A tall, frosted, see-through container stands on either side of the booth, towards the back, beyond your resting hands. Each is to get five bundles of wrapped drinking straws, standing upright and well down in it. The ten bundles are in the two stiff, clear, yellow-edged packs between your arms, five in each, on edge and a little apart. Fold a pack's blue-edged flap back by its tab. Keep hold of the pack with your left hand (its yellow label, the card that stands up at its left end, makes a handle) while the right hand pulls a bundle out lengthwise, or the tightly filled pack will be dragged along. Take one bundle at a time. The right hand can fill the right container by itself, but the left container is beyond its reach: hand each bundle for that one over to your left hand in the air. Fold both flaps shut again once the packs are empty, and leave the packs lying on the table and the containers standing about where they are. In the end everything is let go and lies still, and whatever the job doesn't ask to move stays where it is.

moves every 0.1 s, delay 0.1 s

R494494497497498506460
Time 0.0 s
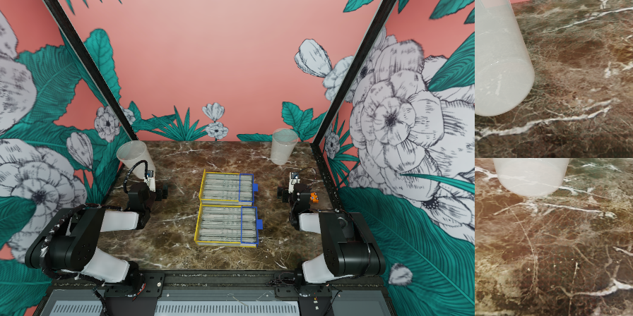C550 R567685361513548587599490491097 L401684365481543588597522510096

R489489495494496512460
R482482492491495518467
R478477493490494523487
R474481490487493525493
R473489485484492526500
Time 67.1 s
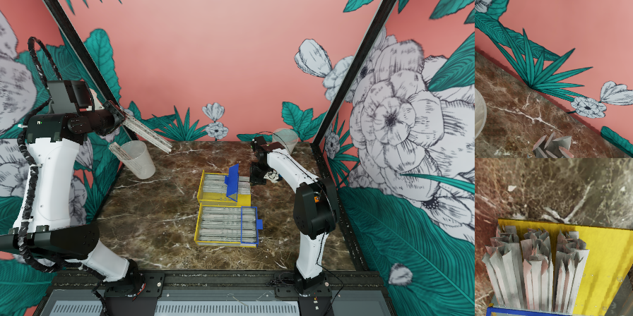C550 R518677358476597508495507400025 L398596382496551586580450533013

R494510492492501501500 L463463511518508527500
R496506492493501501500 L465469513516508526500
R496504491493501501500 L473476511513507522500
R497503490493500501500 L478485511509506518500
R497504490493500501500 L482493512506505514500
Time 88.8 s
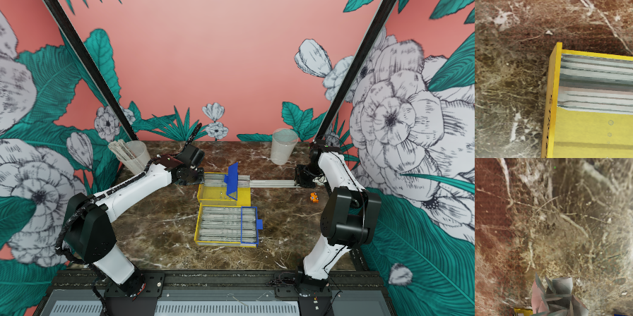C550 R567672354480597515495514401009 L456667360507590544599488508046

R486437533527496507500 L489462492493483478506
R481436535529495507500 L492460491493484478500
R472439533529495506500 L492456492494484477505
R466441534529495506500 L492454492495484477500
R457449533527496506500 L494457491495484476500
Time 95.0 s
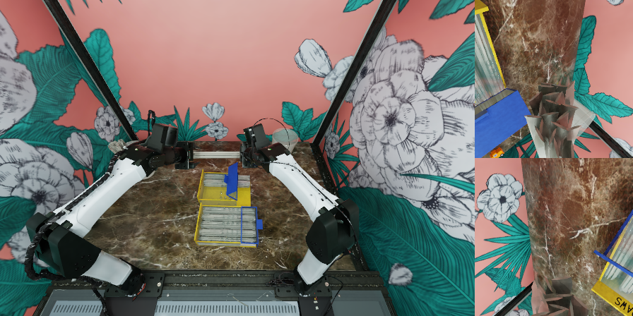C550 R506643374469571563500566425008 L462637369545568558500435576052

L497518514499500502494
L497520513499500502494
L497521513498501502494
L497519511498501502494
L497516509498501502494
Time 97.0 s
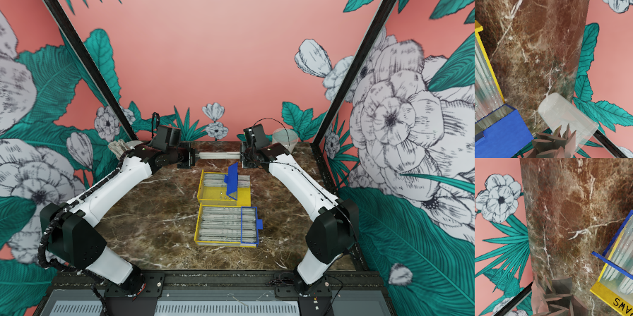C550 R506643374469572563500566425008 L462643374544568558501435576010

L500500499499500500495
L500500499499500500495
L500500499499500500495
L500499499500500500495
L500499499500500500507
hold
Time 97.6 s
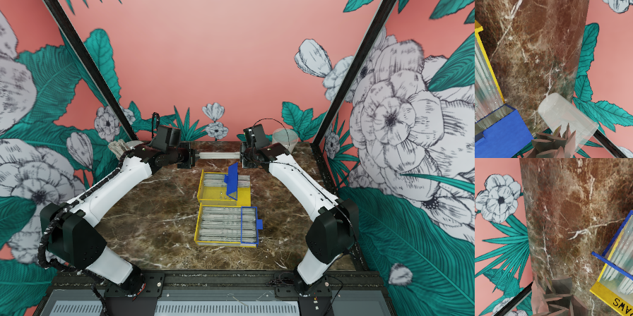C550 R506643374469572563500566425008 L462643374544568558501435576008

hold
hold
R500499500500501500518
R500499500500501500518
R501499500500501500511
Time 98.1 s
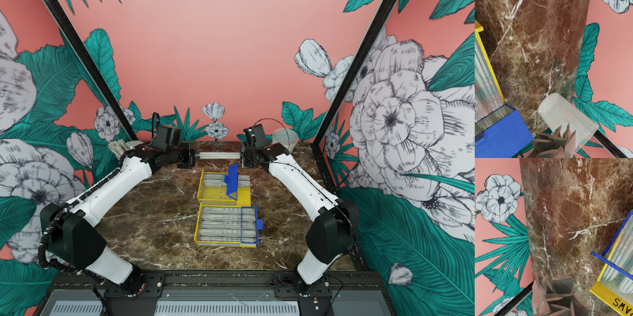C550 R506643374470572563500566425025 L462644373544569558501435576009

hold
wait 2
R507497495 L487496498
R514495490499499499500 L473493497501500501500
R519492486 L462484498503501505500
R523485482498498500500 L458474497506502508500
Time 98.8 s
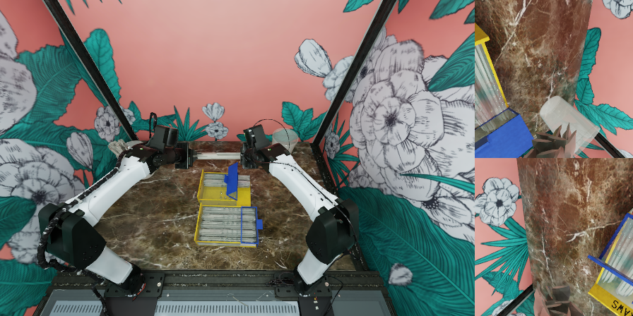C550 R507644373471573562500565424025 L457644374543570557501436577009

R523480480 L462466497509504510500
R515483483499497501500 L477467498509505508500
R510497486494497500500 L479461499510505511500
R507510489489497500500 L478459500511505515500
R507512492488497500500 L477461501511504515500
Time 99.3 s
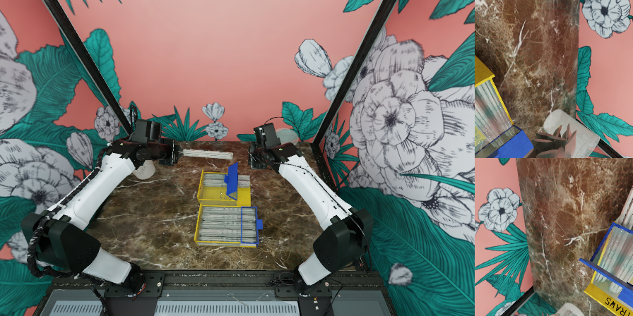C550 R514641369472574561498563422025 L445637374537570560510432573009

R506517495486498500500 L471462503511503519500
R504521495484498501500 L467463503510503522500
R503525494482498501500 L465458504511504524500
R504526494481499501500 L464459505512504525500
R503519493485499501500 L471475504507503521500
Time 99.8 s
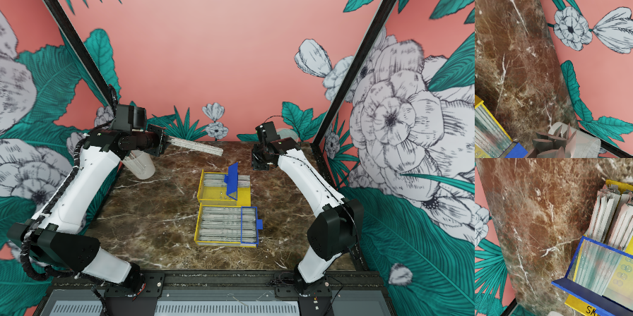C550 R518649369473584547498548413025 L435620376527567570529426560009

R503518492484499501500 L471480504506503521500
R503518491483499501500 L469477506507503522500
R502515493486499502500 L473479506507502519500
R502521491484499501500 L471473506509503520500
R502524489482499501500 L469471507509503522500
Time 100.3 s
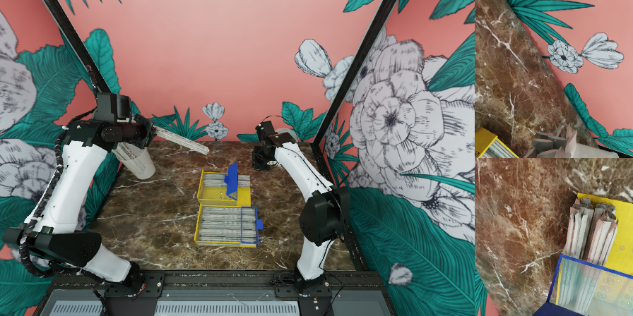C550 R520658369475591532497532405025 L425610377514564576550429550009

R500518491485499501500 L473476507508502518500
R500523491484500501500 L471474509510502519500
R499526489482500501500 L470474509510503521500
R498521491485500502500 L474474509510502518500
R493526490485500502500 L470469510512503520500
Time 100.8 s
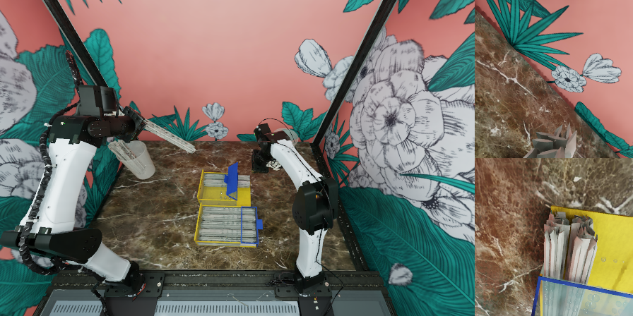C550 R520666369476595518497518402025 L416602379506559581564436542009

R489529487484499502500 L467470511513503522500
R487527490486499501500 L462465512515504524500
R488527493488500501500 L461461512517506526500
R489520491490500501500 L462458512519507527500
R490513491492500501500 L464456513520508527500
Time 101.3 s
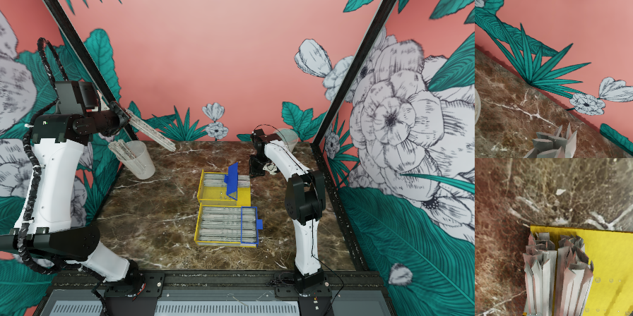C550 R518678369477597506497506400025 L402596381496551586580450533009

R492506492494500502500 L463460515519508527500
R494502492495500502500 L464467515517508526500
R495500492495500502500 L472474513514507521500
R495500492495500502500 L476482512510506517500
R495500492495500502500 L481486511508505514500
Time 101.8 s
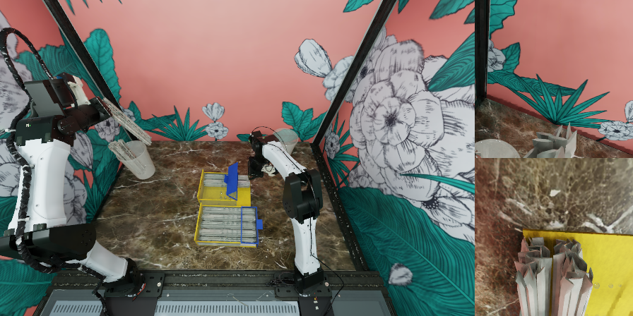C550 R517680369477597505497504400025 L387589385491537592593471521009

R495501492495500502500 L481490511506504512500
R496501492495500502500 L482494511505503510500
R497501493496500501500 L485496511504502508500
R499501495 L487495509505502507500
R500500497 L489494509505502506500
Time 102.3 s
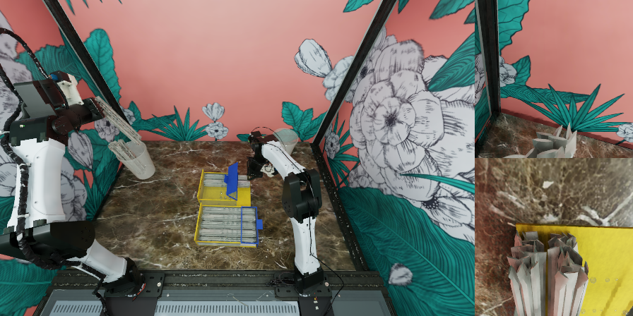C550 R515680368475597501497500400025 L381589386490535593596480518009

L488494508505501505500
L488493508505501505500
L488494509505501505500
L491495509504501504500
L494495509504501504500
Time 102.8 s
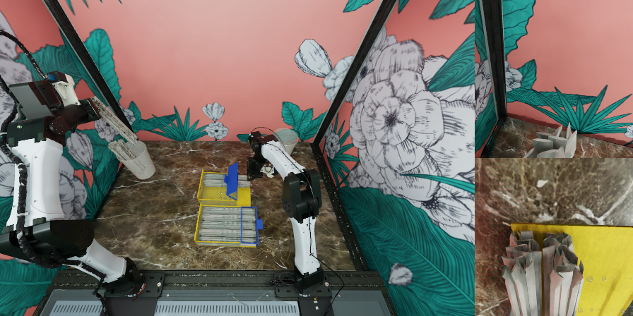C550 R515680367475597501497500400025 L378589387490534593597483517009

L496494508504501503500
L496493507504500502500
L496492506505500502500
L496492506505500502500
L496493505504500502500
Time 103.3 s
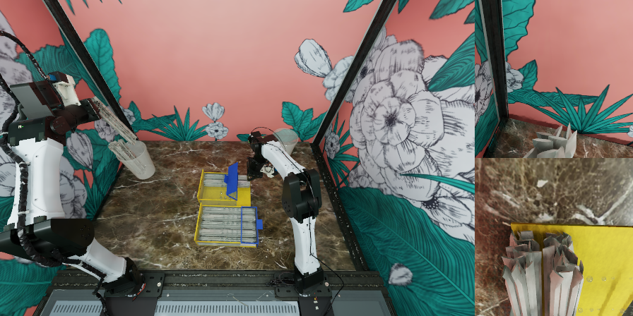C550 R515680367475597501497500400025 L377589388490533594597484516009

L497496504
L499499503
hold
hold
hold
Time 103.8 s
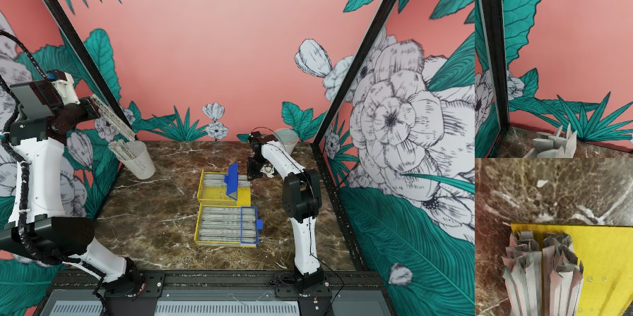C550 R515680367475597501497500400025 L376588389489531595598485516009

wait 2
L498508504496500499504
L496517510493501497500
L494530514491501498500
L494542514489501498500
L494546511489501500500
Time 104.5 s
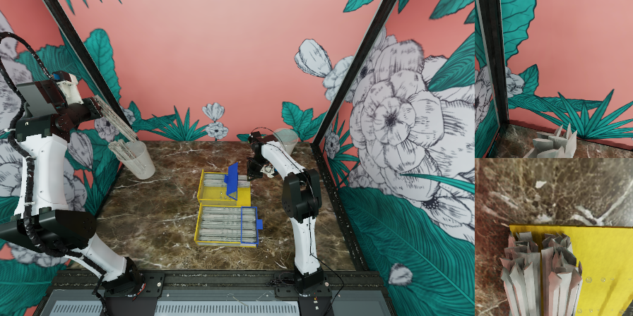C550 R515680367475597500497500400025 L375594394490536593598485516009

L499548507491501503500
L503550505495501506500
L505540502498500507500
L507524498503499509500
L509506498509499512500
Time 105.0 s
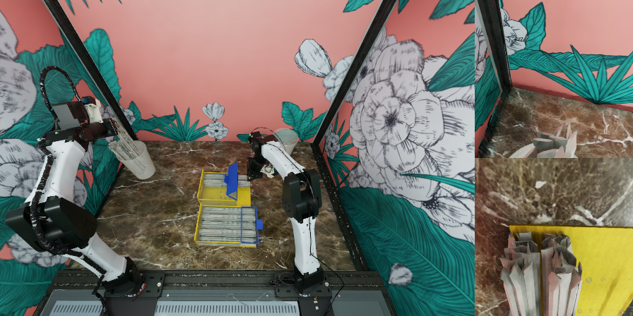C550 R515680367475597500497500400025 L374621396491550586598489517009

L509505497511500512500
L505496499510499510500
L503502501508499509500
L503507501508499509500
L505519500506499508500
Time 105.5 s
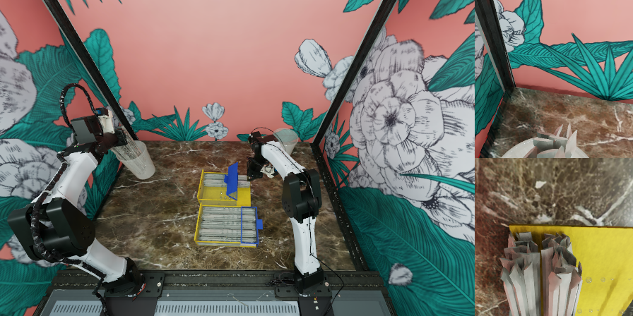C550 R515680367475597500497500400025 L377631396488545588599497515009

L504525500504499506500
L501522501505499505500
L499514503505499504500
L499511503505499503500
L499510503504499502500
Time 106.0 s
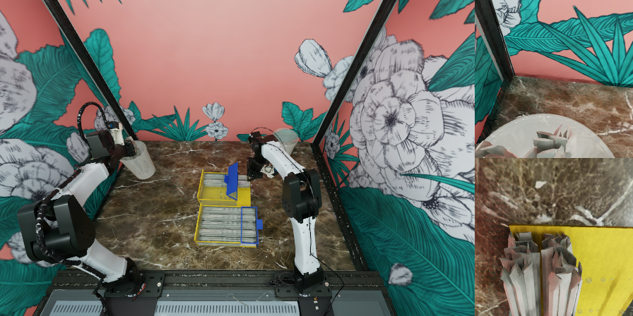C550 R515680367475597500497500400025 L378644395486544589599502515009

L493510501503499498500
L486510499502499495500
L483507498502499492500
L481507497502499490500
L489507498501499492500
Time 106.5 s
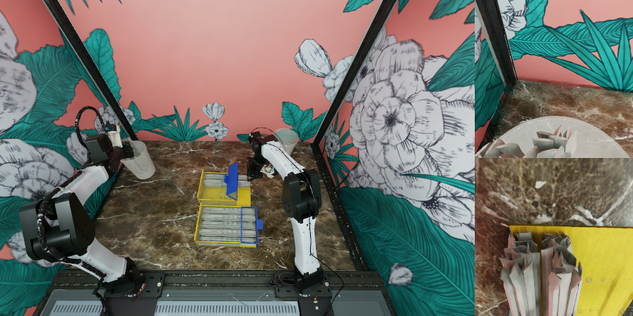C550 R515680367475597500497500400025 L374646395486541590599499515009

L497507499500500494500
L501506500499500496515
L502506499499500496515
L501506499499500497510
L501506499499499497500
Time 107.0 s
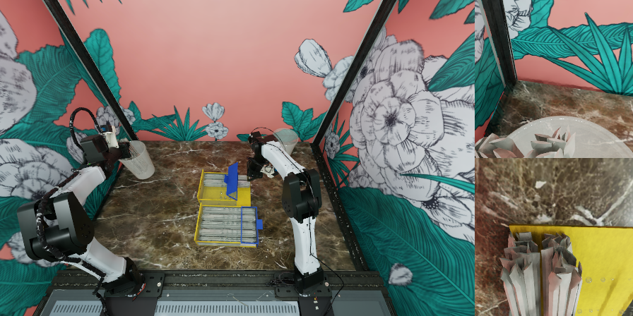C550 R515680367475597500497500400025 L372646395488540591599495515022

L500506499
L500506499
L500483499
L500458500500500500500
L501441493499501501500
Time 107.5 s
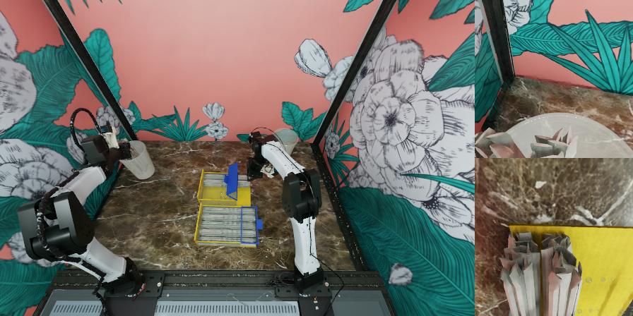C550 R515680367475597500497500400025 L372646395488542590598493516022

L502430487500501502500
L511453470495503502500
L520473457491504501500
L526489451488505501500
L521496462490504502500
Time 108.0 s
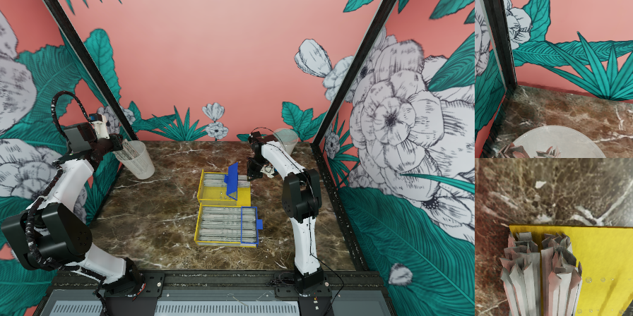C550 R515680367475597500497500400025 L374631390489544589599493515022

L528507469489504501513
L535515476488503501513
L543518476488503502507
L544514475489502502500
L541509475490500503500
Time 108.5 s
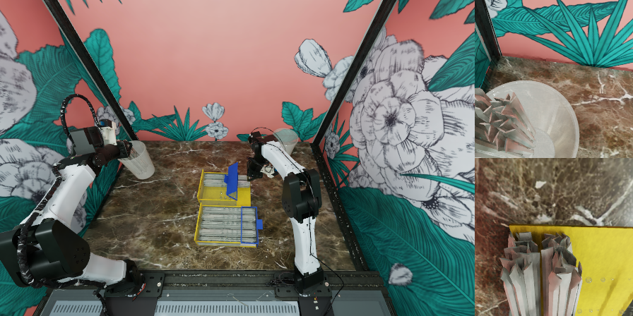C550 R515680367475597500497500400025 L386636381495555583599494510034

L538508475491499503500
L525505480493498502500
L523508479492498502500
L526508479492498502500
L534511476491499502500
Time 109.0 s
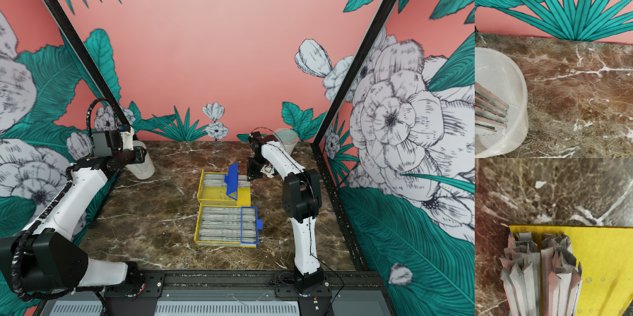C550 R515680367475597500497500400025 L400640377496562578600496508034

L527506479493500502500
L523507479493499502500
L523510479492498503500
L530514477490498503500
L526511480492499503500
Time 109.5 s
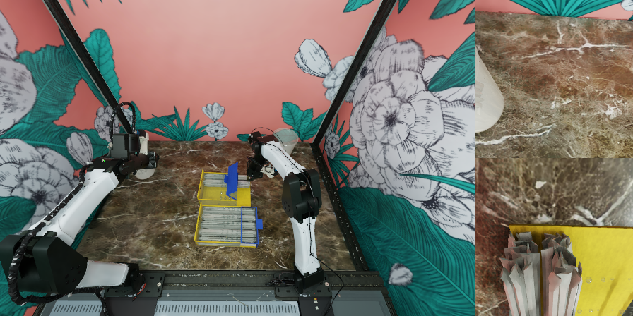C550 R515680367475597500497500400025 L414645372498569572600497505034

L524510480492498503500
L525511481491498503500
L530513480490498503500
L535516480489500503500
L533516481489499503500
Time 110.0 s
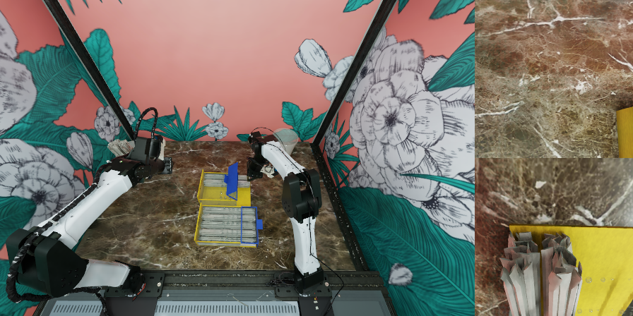C550 R515680367475597500497500400025 L431652366501576565600498501034

L532513483490499504500
L520505487493498503500
L518508489493498503500
L519512489492498503500
L523517489490498503500
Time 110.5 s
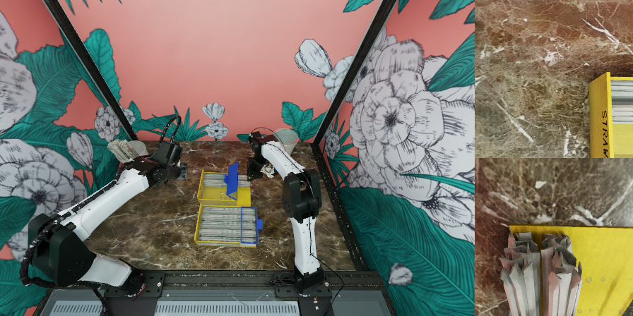C550 R515680367475597500497500400025 L443659362502583556600498499034

L520514489491499503500
L515511490492499503500
L511506491494499503500
L513505492494500503500
L512505492494501504500
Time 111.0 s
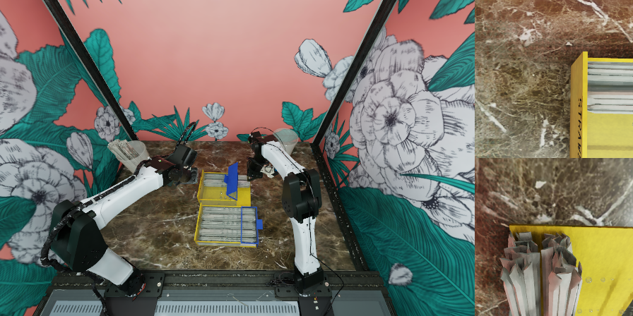C550 R515680367475597500497500400025 L452667360503587549600498499034

L509504492494501504500
L506502492495501503500
L505500491496500503500
L505500492496501503500
L506500492495501503500
